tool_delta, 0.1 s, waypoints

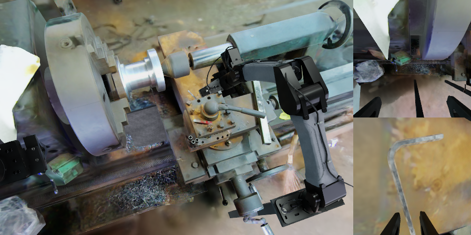R 164 875 534, -34 91 24, -42 -38 82, 28. L -316 456 120, -14 88 45, 95 -2 32, 92. Camera 893, 0 91 41, 100 0 0

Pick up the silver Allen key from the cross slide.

R501494506501500500496 L500500500
